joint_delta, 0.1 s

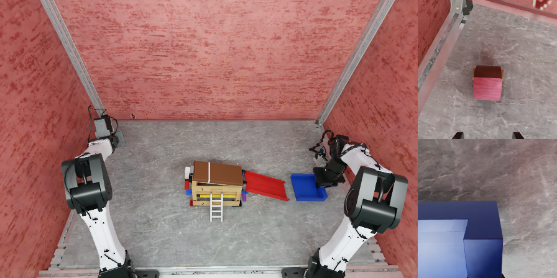R joints -20 108 78 -61 0 -18, 321 -419 67, -2 0 -100, -2 -100 0, 16. L joints 16 123 89 -10 -2 -3, 552 467 89, 67 23 -70, 33 -94 0, 34. Camera -101 51 885, 63 -2 -77, -1 -100 1

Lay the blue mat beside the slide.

R509504486518499507484 L500500500500500500501
